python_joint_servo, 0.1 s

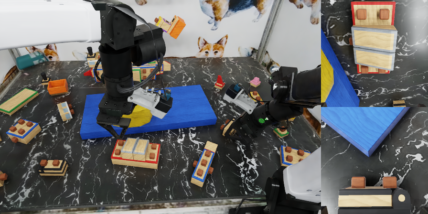R joints -17 77 33 -27 -30 -55, 265 -295 30, 39 40 -83, 70 -71 -1, 89. L joints -54 106 97 -83 -1 47, 194 32 145, -1 2 -100, -98 19 1, 83. Camera -158 -35 505, 74 -4 -67, -6 -100 0
right.servo_j([-0.304, 1.340, 0.573, -0.470, -0.531, -0.954])
right.gripper.move(0.089)
left.servo_j([-0.943, 1.843, 1.691, -1.444, -0.012, 0.813])
left.gripper.move(0.083)

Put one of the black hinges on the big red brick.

right.servo_j([-0.276, 1.374, 0.568, -0.426, -0.495, -0.914])
right.gripper.move(0.090)
left.gripper.move(0.084)
